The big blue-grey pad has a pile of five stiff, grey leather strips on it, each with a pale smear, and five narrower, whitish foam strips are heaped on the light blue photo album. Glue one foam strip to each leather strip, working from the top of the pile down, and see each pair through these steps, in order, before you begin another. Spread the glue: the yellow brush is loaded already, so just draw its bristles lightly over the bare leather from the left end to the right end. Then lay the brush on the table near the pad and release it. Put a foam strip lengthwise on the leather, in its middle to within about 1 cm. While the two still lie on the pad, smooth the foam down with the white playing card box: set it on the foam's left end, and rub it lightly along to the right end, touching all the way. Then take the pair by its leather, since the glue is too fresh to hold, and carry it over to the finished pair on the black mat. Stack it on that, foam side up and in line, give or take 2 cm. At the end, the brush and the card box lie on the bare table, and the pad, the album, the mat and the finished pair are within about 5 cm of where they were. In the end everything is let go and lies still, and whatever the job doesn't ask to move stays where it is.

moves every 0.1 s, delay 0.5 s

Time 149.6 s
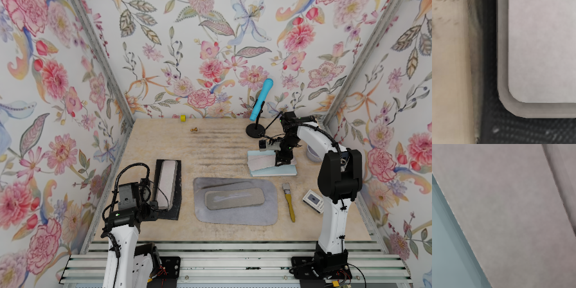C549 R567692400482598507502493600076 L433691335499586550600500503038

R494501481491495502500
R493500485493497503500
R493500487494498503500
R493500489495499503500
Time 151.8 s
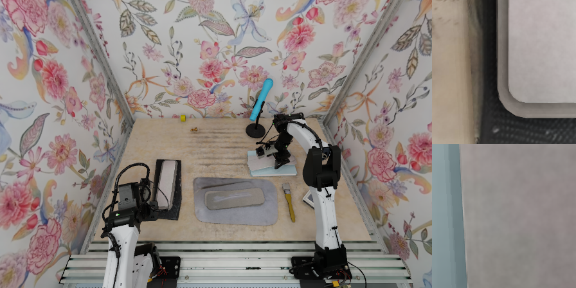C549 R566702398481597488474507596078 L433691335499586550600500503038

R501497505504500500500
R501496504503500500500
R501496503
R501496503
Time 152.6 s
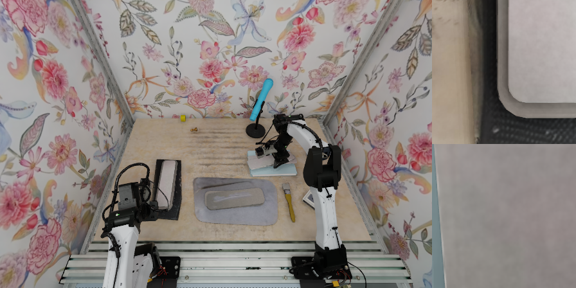C549 R565703400480598492473503596078 L433691335499586550600500503038

R500496499
R501496499
R501497499
R501498499
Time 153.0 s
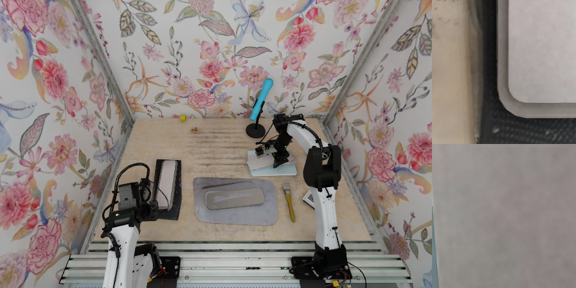C549 R565703400480598492473502596078 L433691335499586550600500503038

hold
hold
hold
hold
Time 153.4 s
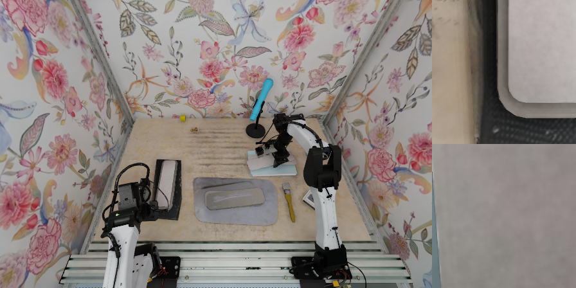C549 R565702400480598493473501596078 L433691335499586550600500503038

hold
hold
R500500501501500500474
R500500501501500500474
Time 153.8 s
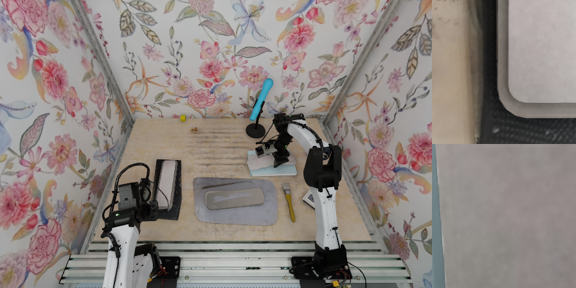C549 R565702400480598492473502596078 L433691335499586550600500503038

R500500501501500500486
hold
hold
R500502501
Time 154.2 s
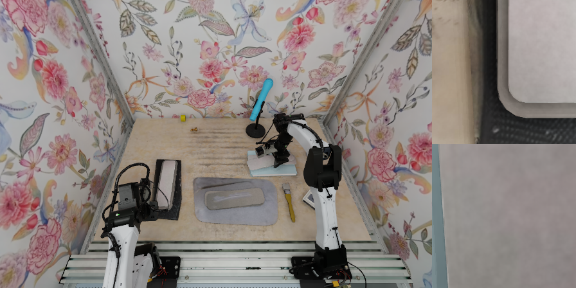C549 R565702400480598492473502596067 L433691335499586550600500503038

R500502501500500500506
hold
hold
hold
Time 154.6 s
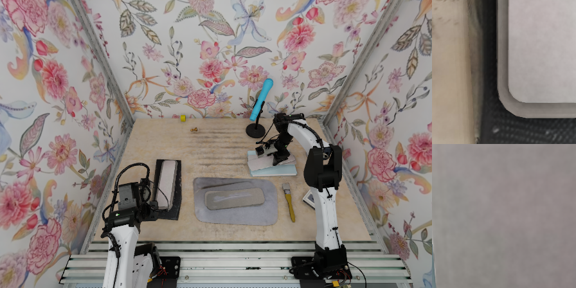C549 R565702400480598493473502596057 L433691335499586550600500503038

R500493500
R500485500
R495470496
R491458491
R477463473498502500500
R464470456497504500500
R451482442497506500500
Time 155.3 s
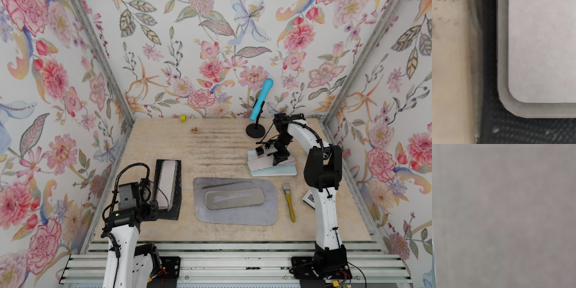C549 R565701400480598493473501596057 L433691335499586550600500503038

R444491444499508500500
R442502450501510500500
R443508455501512501500
R445512456502513501500
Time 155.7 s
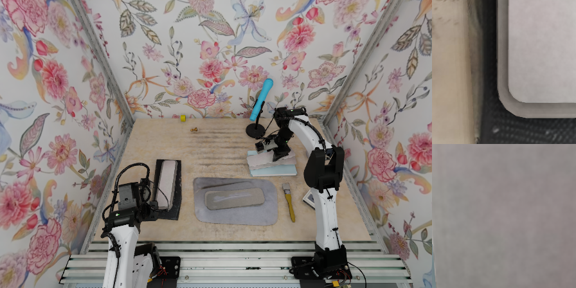C549 R560691395480598494472501596057 L433691335499586550600500503038

R445513457502514501500
R449513462503513502500
R452513467503513502500
R465520479502512502500
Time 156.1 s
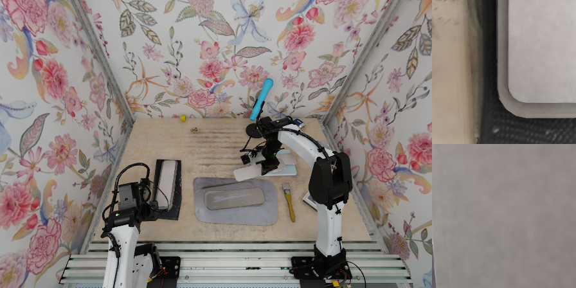C549 R541688374482598492473503596057 L433691335499586550600500503038

R474526488502511502500
R486525498502509502500
R492522504502507501500
R493514507502505502500
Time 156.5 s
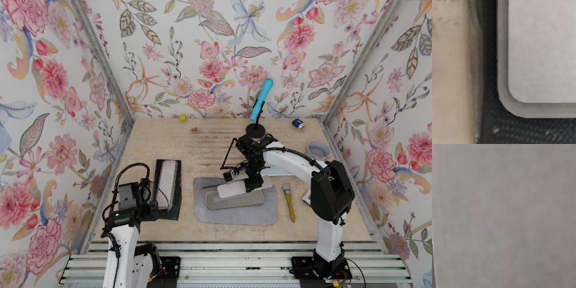C549 R525693357482598493478503598057 L433691335499586550600500503038

R494510506501504501500
R497509504500503500500
R498509502
R499509502
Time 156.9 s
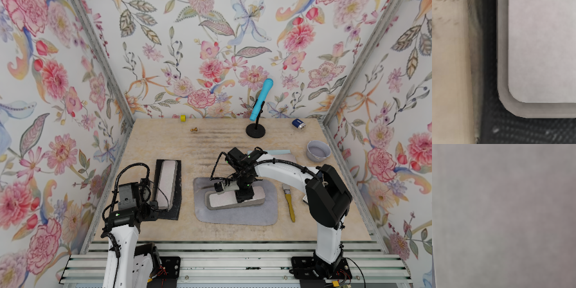C549 R520699353481598495484502599057 L433691335499586550600500503038

R499509501
R499509501
R500508500
R501506500
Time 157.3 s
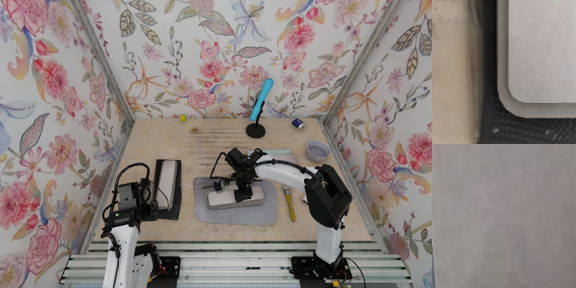C549 R519700354480598498486499599057 L433691335499586550600500503038

R500502500
hold
hold
R500505500
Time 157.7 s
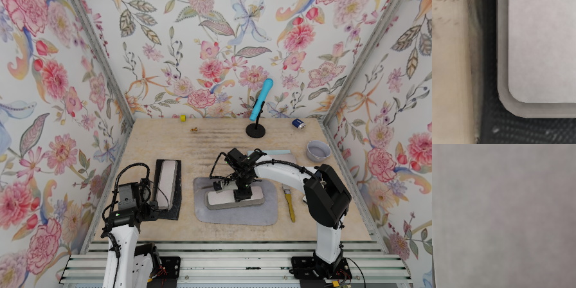C549 R518701354480598498487500599057 L433691335499586550600500503038

R500510501
R500514500
R500515500
R500510500
R499504501
hold
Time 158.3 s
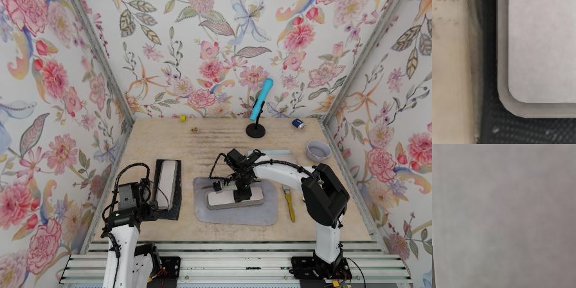C549 R518702355480598498488500599057 L433691335499586550600500503038

hold
hold
hold
R500500499500499500517
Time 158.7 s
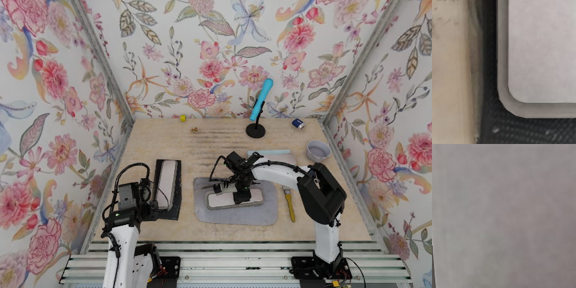C549 R518706354481598497488501599057 L433691335499586550600500503038

R500500499500499500517
R501500499500499500511
hold
hold
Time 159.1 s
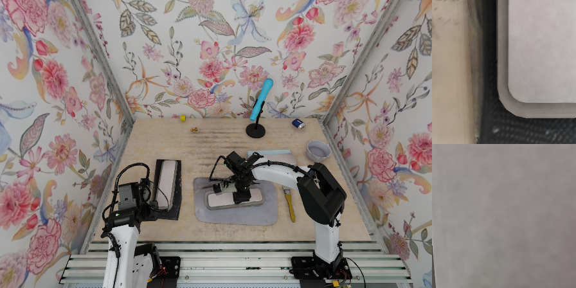C549 R518706355480598497488500599057 L433691335499586550600500503038

hold
hold
hold
R499491500
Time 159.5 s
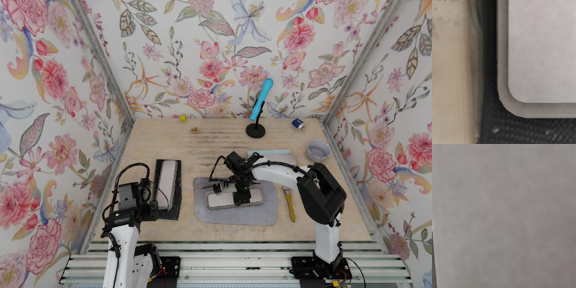C549 R518706354481598497488500599072 L433691335499586550600500503038

R499483500
R503462500
R506442502
R526437501502508505500
R547440498503515508500
R572463494503522510505
R581484492502525511505
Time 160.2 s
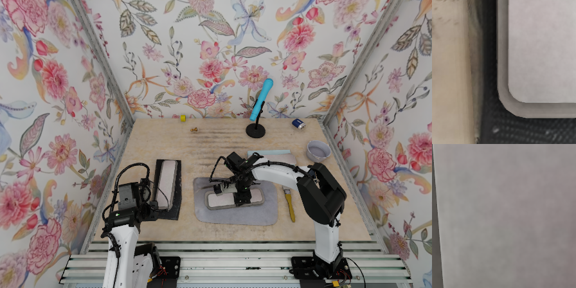C549 R519705354482598496487502599072 L433691335499586550600500503038

R579501493502526512505
R573505498504525514500
R569504503507524516500
R569503505509523516500
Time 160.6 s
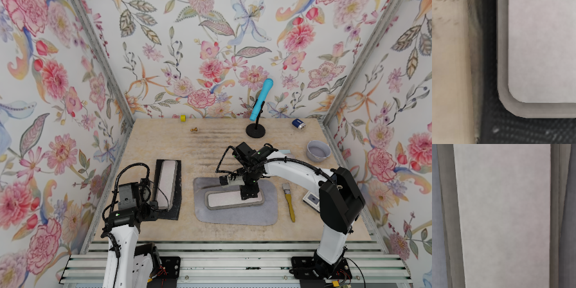C549 R531689355476597503498496600074 L433691335499586550600500503038

R569501505509521516505
R569500504510520515505
R564499503510517514500
R560498502510515513500
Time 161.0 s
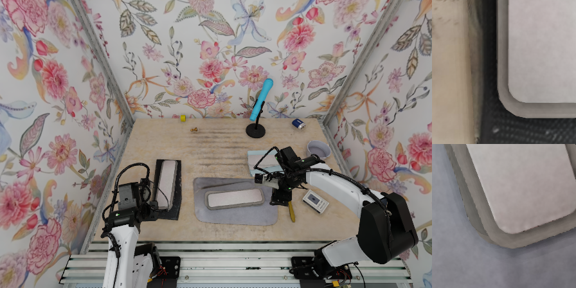C549 R562693350471595511531499595078 L433691335499586550600500503038

R548496502510510511500
R539498502508508510500
R524496503507504508500
R516493506507502506500
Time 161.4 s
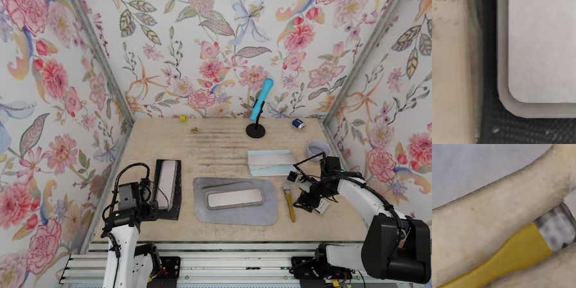C549 R589696349465590526560500580083 L433691335499586550600500503038

R507490508506499504500
R503490508505499503500
R500490507504499503500
R499491505503499503500
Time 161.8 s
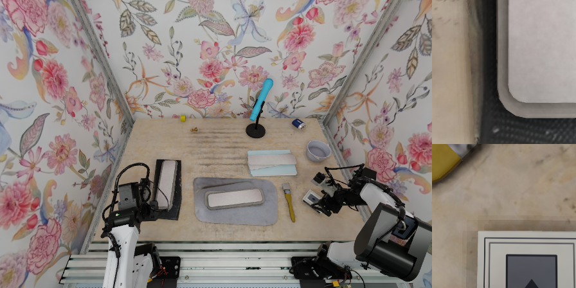C549 R605698348463585536572502569083 L433691335499586550600500503038

R499492505503500503500
R499492504503500502500
R499493503
R499495502
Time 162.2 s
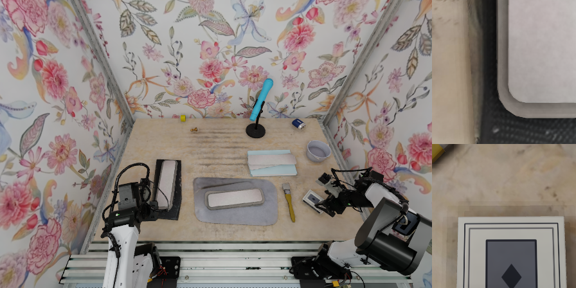C549 R607697348462584539572501570083 L433691335499586550600500503038

R499497501
hold
hold
hold
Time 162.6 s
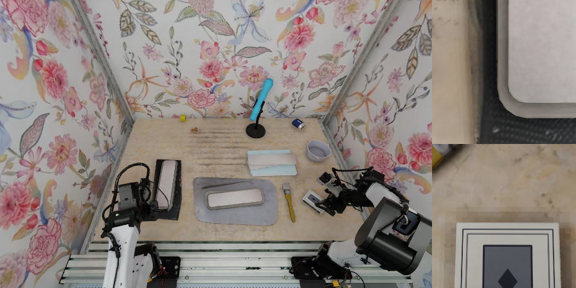C549 R607696349460583540571500570083 L433691335499586550600500503038

R498504503
R495508506
R490516511
R486525515
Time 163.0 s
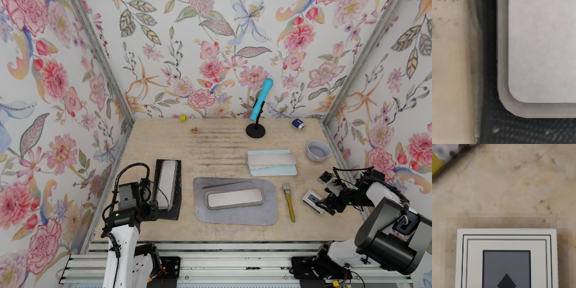C549 R607695350460582541571500570083 L433691335499586550600500503038

R486532514
R490534514498503500500
R496528512499504499500
R499522510500503498500
R502515506500503498500
R502512503499502498500
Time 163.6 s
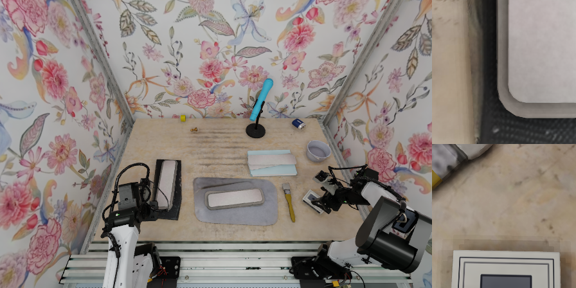C549 R603700353458581540570500572083 L433691335499586550600500503038

R502510500
R501510498498502499500
R500510498498501499500
R500510497497501499500
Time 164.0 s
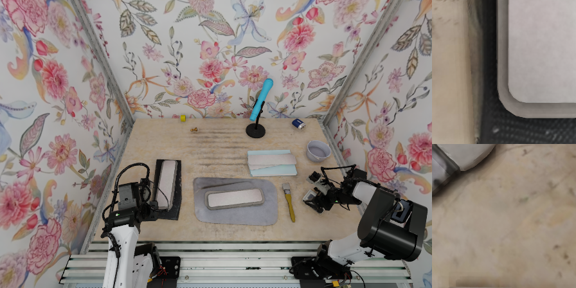C549 R601705356458581541571500571083 L433691335499586550600500503038

R500508497497501499500
R500505498
R500502499
hold
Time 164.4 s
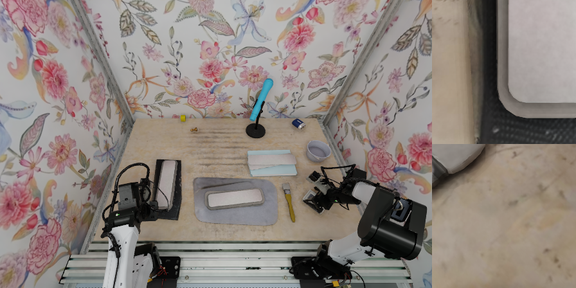C549 R601706357459581542571500570083 L433691335499586550600500503038

hold
hold
R500500500500500500470
R500500500500500500470
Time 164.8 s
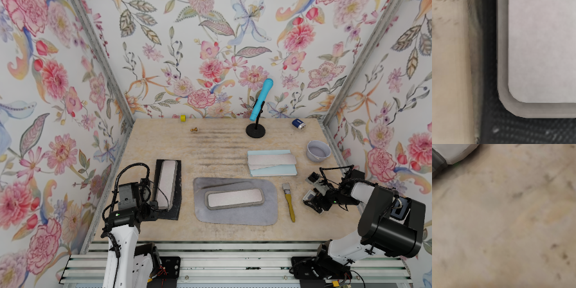C549 R601707356460582541572501569083 L433691335499586550600500503038

R500500500500500500483
R500500500500500500490
R500500500500500500490
R500500500500500500490
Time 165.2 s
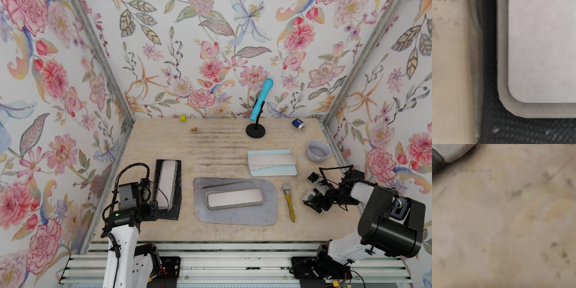C549 R601708356460582540572501569070 L433691335499586550600500503038

hold
hold
hold
hold
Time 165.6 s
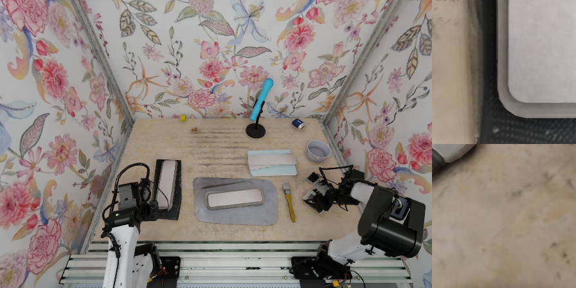C549 R601708356460582540572501569064 L433691335499586550600500503038

R500493500500499499490 L507502499501499500500
R500486500500498499490 L513504499502498500500
R499470501500495498490 L524508498504497501500
R498455502500493497490 L529513497504494501500
R483446504502490495490 L534514499506490501500
R467448501501488495490 L533514501508485501500
R443468495498487495490 L532514503510482501500
R432485493496489496490 L530513505511479500500
R428496495496491495490 L530511508513478500500
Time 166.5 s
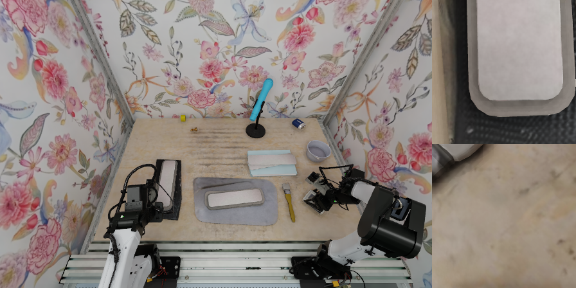C549 R601703356460583538571502571064 L442693334502585552600500496038

R429500498497494495490 L532509510515478499500
R431500503499496494490 L533507510516480497500
R431498508501497494490 L535502512517482495500
R430496513502497495490 L530499514516485493500
